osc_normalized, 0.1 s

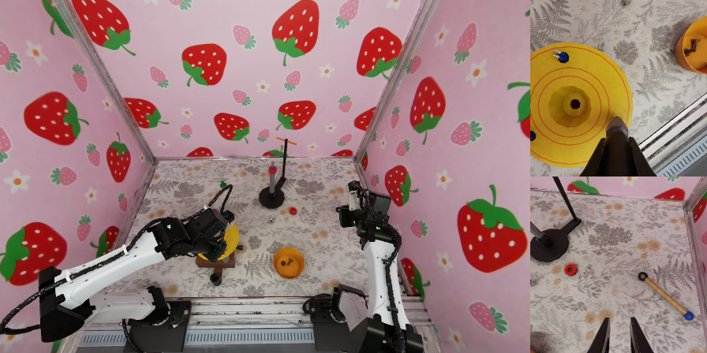R 289 -347 208, 75 8 -66, 10 -100 0, 20. L 166 95 186, 29 -26 -92, -61 -79 3, 22. Camera -126 -56 898, 64 0 -77, -1 -100 -1

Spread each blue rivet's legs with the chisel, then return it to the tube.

[0.000, 0.000, 0.000, 0.000, 0.000, 0.000, 0.58, 0.000, 0.000, 0.000, -0.005, -0.002, 0.000, 0.76]
